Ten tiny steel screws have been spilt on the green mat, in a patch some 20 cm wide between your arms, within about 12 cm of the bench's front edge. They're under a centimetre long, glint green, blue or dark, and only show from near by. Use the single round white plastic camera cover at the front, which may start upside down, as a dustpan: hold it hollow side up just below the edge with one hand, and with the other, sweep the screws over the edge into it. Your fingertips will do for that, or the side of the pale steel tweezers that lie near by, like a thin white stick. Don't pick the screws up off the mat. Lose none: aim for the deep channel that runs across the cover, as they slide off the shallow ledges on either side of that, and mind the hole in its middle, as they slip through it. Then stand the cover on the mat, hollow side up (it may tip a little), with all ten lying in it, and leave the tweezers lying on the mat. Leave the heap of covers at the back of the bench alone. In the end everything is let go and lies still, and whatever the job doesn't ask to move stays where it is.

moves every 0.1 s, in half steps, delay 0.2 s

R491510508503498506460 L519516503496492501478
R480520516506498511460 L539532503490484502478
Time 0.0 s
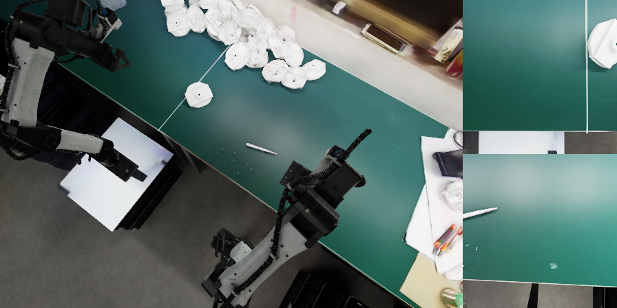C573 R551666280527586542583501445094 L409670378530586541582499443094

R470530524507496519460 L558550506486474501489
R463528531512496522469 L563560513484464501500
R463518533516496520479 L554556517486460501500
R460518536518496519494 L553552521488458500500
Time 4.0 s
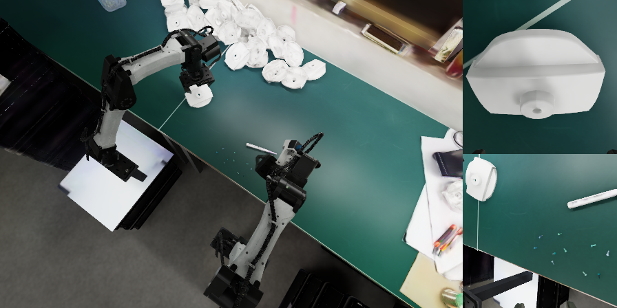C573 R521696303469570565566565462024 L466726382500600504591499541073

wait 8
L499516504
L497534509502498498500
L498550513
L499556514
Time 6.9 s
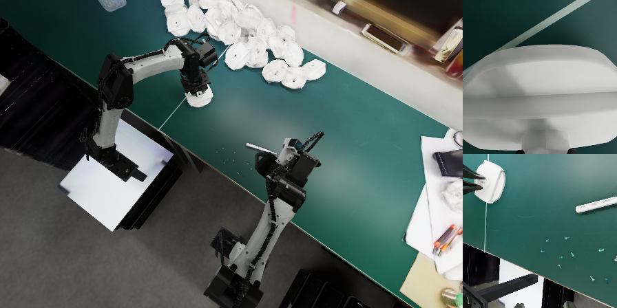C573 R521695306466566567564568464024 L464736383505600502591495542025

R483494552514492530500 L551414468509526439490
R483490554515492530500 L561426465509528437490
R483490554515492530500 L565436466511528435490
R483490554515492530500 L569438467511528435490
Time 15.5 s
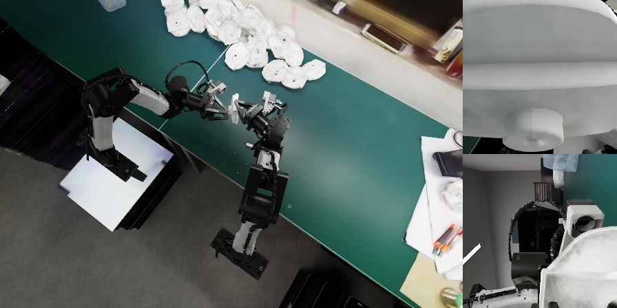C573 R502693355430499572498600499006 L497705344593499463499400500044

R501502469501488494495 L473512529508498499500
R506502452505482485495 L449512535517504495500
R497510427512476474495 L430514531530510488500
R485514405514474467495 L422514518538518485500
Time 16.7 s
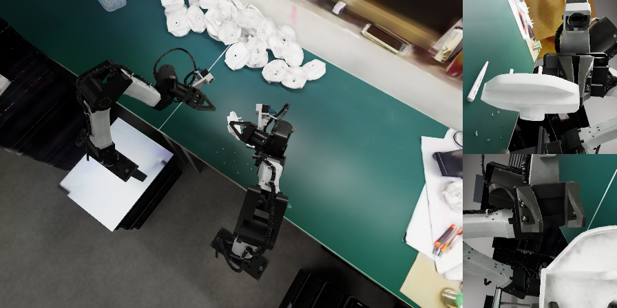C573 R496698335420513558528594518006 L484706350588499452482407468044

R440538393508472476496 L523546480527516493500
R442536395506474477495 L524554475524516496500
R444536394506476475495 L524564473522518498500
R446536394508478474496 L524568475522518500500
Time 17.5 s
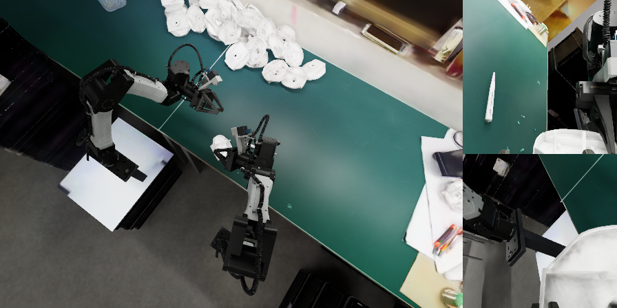C573 R481706311415530544548578540006 L490707346581503442461429442044

R453536399504480475496 L519572472521518502500
R455538398504480475496 L519572472523516502500
R458538404504482475496 L515572473521516502500
R459542406504482475496 L515574471521516502500
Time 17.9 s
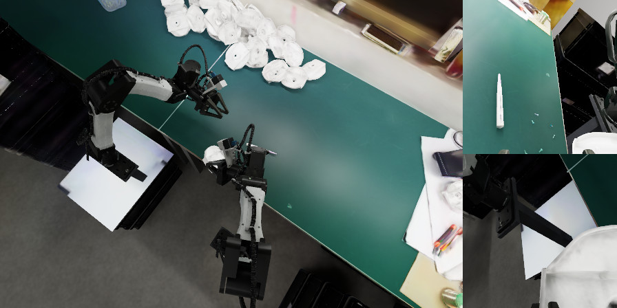C573 R474710300416540538555566552006 L494710344577508437452442434044

R459548406503482473496 L517576472523516502500
R464548415502484475496 L516574475521512504500
R467562431503484473496 L517576472525512504500
R468576449505484471496 L517578472527514503500
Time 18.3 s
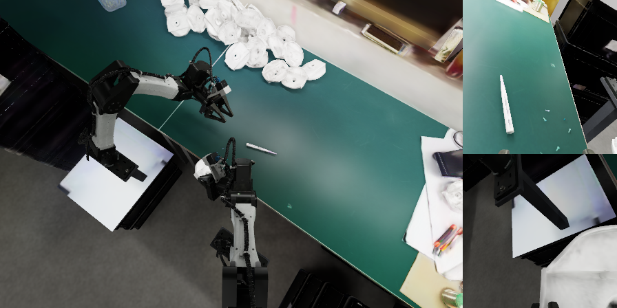C573 R466715287419549532557554562006 L497713341573512433443457430044

R475572460504488475496 L516576477523512506500
R481576485506492479495 L514578475523512506500
R485584505507494482496 L513580471525514506500
R489576506505494485496 L512576474521512506500
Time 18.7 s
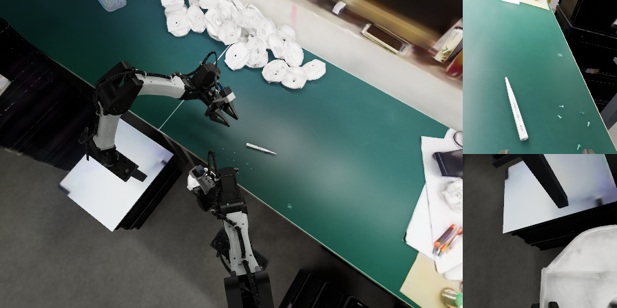C573 R460724280423558526557544570006 L501716339570518431436474428044

R488574510508494486496 L512578474523514506500
R483570519514492487496 L510582474527514505500
R484562513510492490496 L508580478522512508500
R487560508510492490496 L502592477525514506500
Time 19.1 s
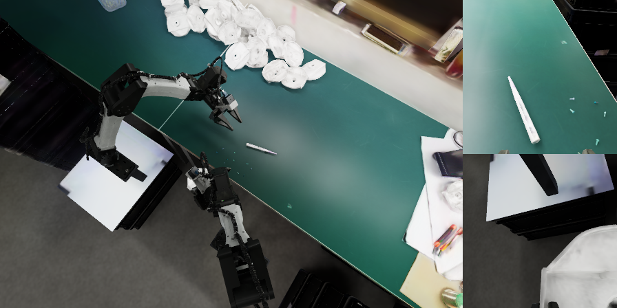C573 R458736282428565525558537572006 L505720336567525430430490429044

R488550510511492492496 L496604480529516505500
R491540504507494495496 L493598483522512508500
R495522497506496497496 L489598484514510512500
L487592484507506515500
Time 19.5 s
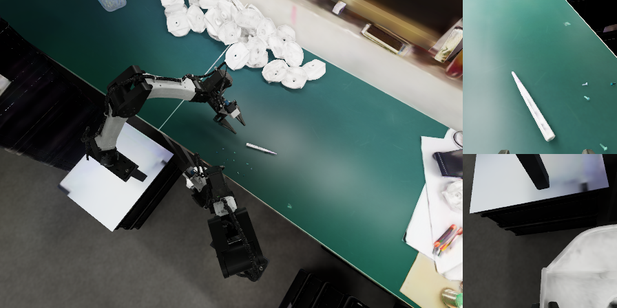C573 R456746284431568524557531576006 L507725335565532431426507433044

R499500492 L487590486503506516500
R499504486 L487582486499504516500
R501506482 L487576484497504517500
R501508482 L489570484495502515500
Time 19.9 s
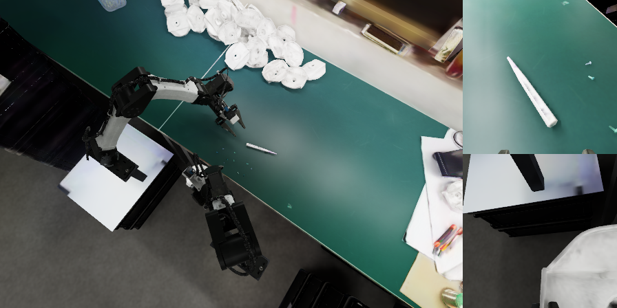C573 R455747286431567527557528577006 L507732335564536432424513436044

R501506484 L489568484495502515500
R500504490 L489570484493502516500
R499500496 L487574484493502518500
L487574482493502518500
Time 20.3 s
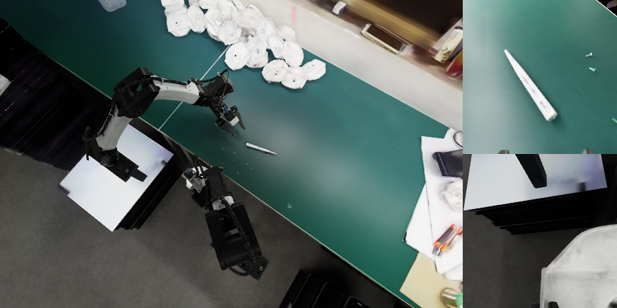C573 R455748285431568525556528578006 L507735335564537432424514437044

L487568482493502516500
L487560484495502515500
L487556482493502516500
L485556482493502516500
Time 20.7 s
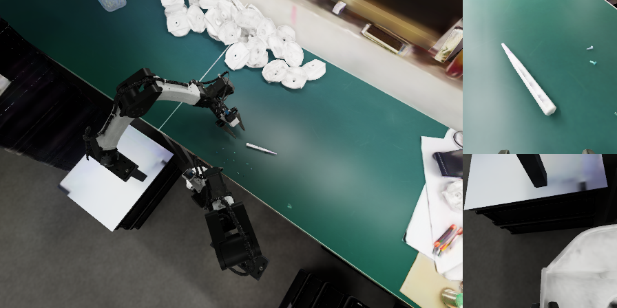C573 R455748284431568525556528578006 L507737335563537432424514437044

L485556482493502516500
L485558482493502518500
L485550482493502516500
L488534488494500513500
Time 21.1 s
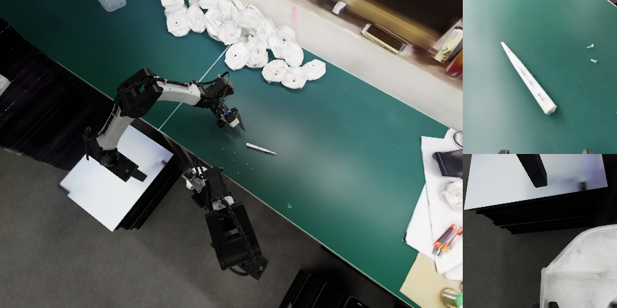C573 R455748284431568525556528578005 L507739335563537432424513437044

L491512494497500507500
L493508495497500507500
L493508495497500507500
L493508497
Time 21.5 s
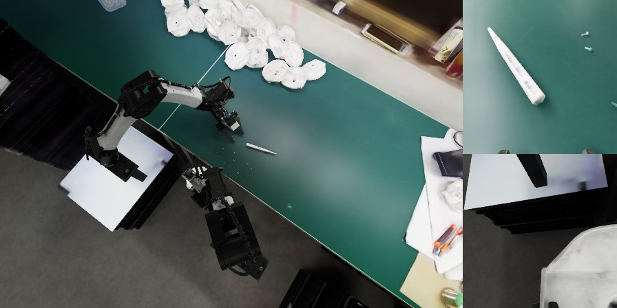C573 R455748284431568525556528578005 L506743334561538431423510437044

L493506497
L493506497
L495506497
L498506498
L498506500
L498506500
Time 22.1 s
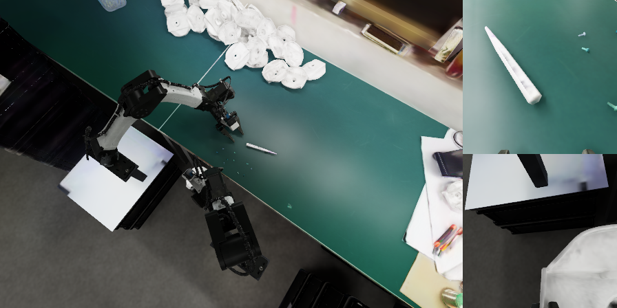C573 R455748284431568525556529578005 L506743333560538430422508437044

L498506500
L500504500
L500504500
L500506500
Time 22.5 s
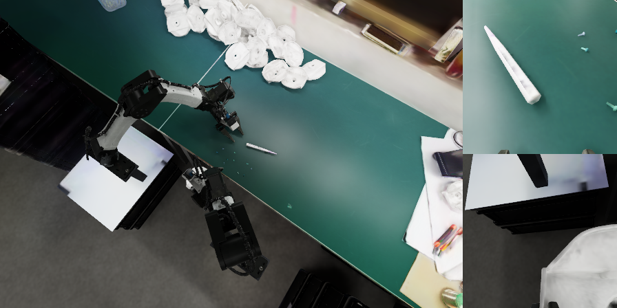C573 R455748284431568525556529578006 L505743333560538430422507437044

L500504500
L500504500
L500504500
L500504500
L500484500
L500462500
L500442500
L500422502
L498402502505498495500
L499382504506498489500
L478376500510494488500
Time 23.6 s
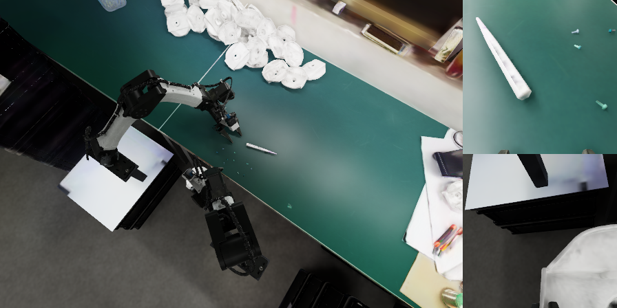C573 R455748284431568525556529578006 L503744332558542430423500437044

L452382494510490490500
L458402493508490488500
L457416498508488490500
L453424500509486492500
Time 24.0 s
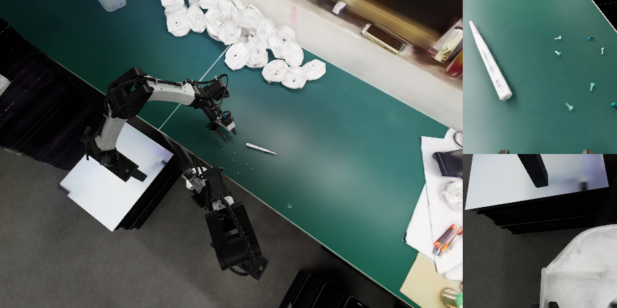C573 R455748284431568525556529578006 L496736330557548433424498435044

L460426501508486490500
L460416503510486488500
L456416502510484488500
L462424503508486488500
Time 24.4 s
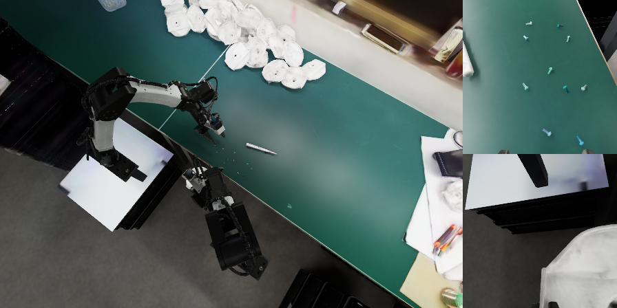C573 R455748284431568525556529578006 L486734327556555438428494431044

L464428504508486488500
L471432509508486488500
L467438506508486488500
L473436507506486487500
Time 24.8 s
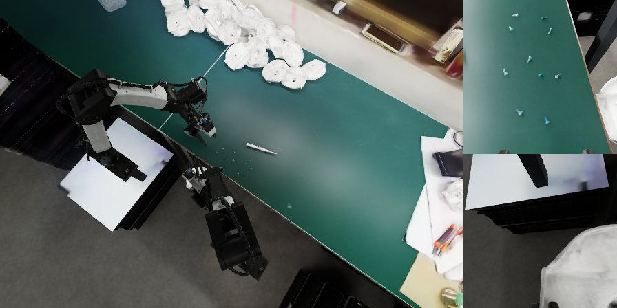C573 R455748284431568525556529578006 L477731325556560443432494427044

L488440510505490485500
L494442511503490485500
L496446511503492485500
L493446507503492483500
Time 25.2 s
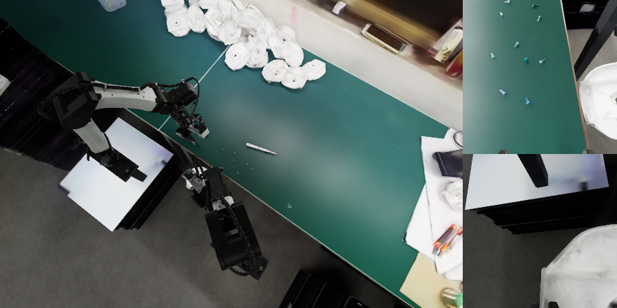C573 R455748284431568525556529578006 L471729324556564447435494424044

L493444507503492483500
L496444509503492483500
L497444509503492483500
L500446510503492481500
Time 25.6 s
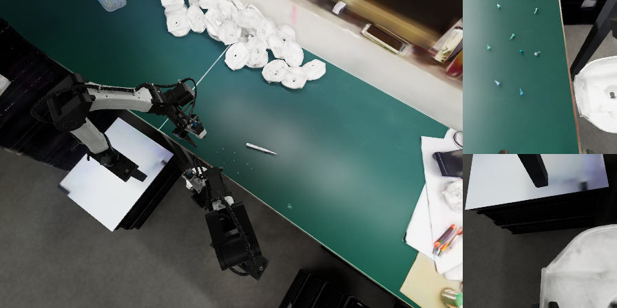C573 R455748284431568525556529578006 L468729324556566449437493422044

L504448509502494479500
L508450511500496480500
L512450512500496480500
L514450512500496480500
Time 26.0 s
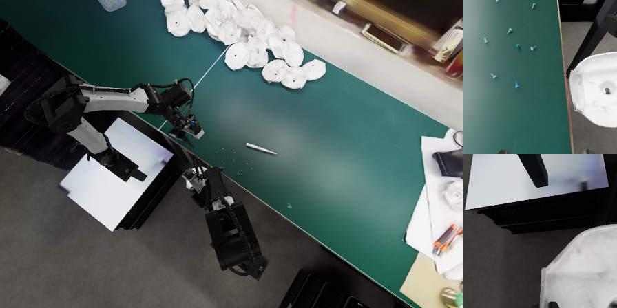C573 R455748284431568525556529578006 L466728324555567451439493421044

L516448509502496477500
L516448511502496477500
L516452507500498480500
L515464505501500482500
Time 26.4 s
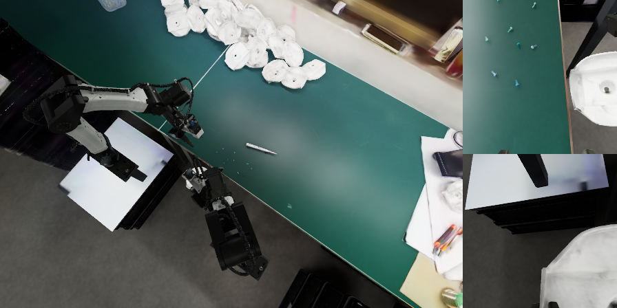C573 R455748284431568525556529578006 L465727324556567452440493421044

L514478499498502488500
L509486496499502492500
L506492497
L504494497
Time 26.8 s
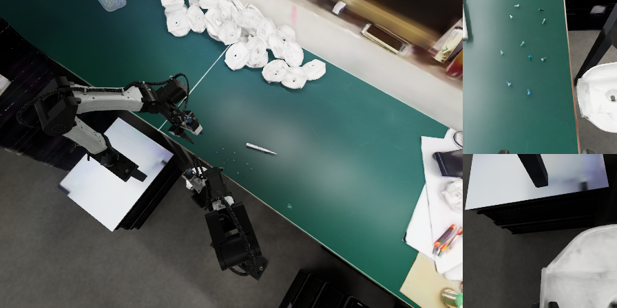C573 R455748284431568525556529578006 L467723325561564453440498420044

L502496498
hold
hold
hold
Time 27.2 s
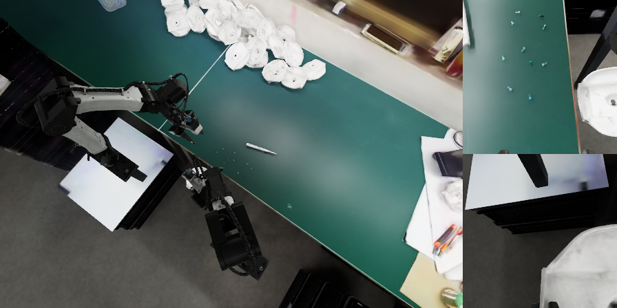C573 R455748284431568525556529578006 L468722325562562452440499420044

hold
R505506505 L526516499497508494462
R508514511500502502496 L551530499494514487462
R506514509 L551532501494512489482
R508514513 L565536501495516485500
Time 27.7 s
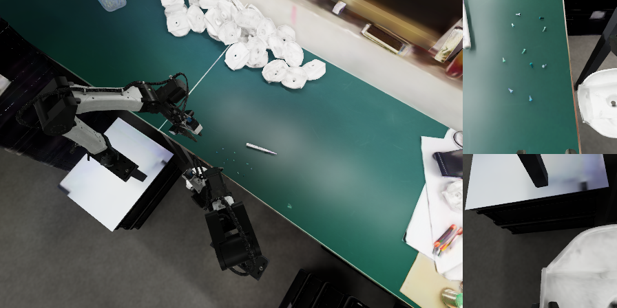C573 R455748284431568525556529578006 L469722325563561451439499420014

R509512517 L577528498496520478500
R512508520 L587530499495522474500
R510508525 L587540499495522474500
R509504527 L587542497493522475500
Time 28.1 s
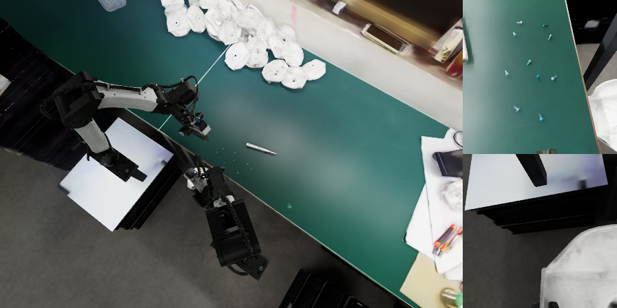C573 R456749285431568525557530576006 L477728325562555445435498424002

R507504529 L585538497495522474500
R504504524 L584540495495524474500
R501506516 L582542493493524475500
R500508510 L560548497494518481500
